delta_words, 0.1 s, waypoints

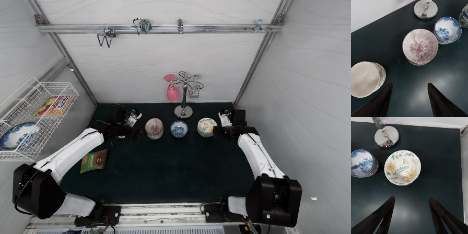R 253 639 434, -11 80 59, 99 2 15, 71. L -219 631 431, 31 81 51, 85 0 -52, 70. Camera 798, 0 76 64, 100 0 0

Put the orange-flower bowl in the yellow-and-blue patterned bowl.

R right 3 up 1 away 1 cw 1 tipright 1 open 1 L right 1 up 2 away 1 tipright 1 open 1
